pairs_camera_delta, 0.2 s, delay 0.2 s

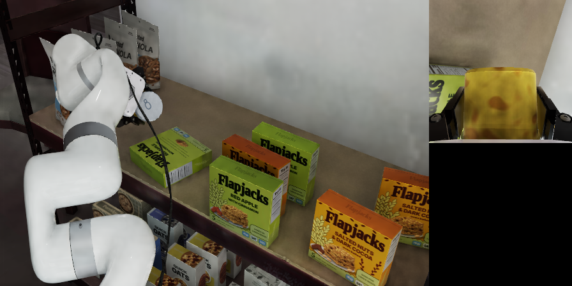R -177 -88 1224, 41 34 85, 33 -92 21, 70. Camera 744, 0 -83 -56

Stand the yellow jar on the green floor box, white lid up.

position x=+38 y=+6 z=-24 rotation rx=-13.4 ry=+4.2 rz=-27.8 grip=-41
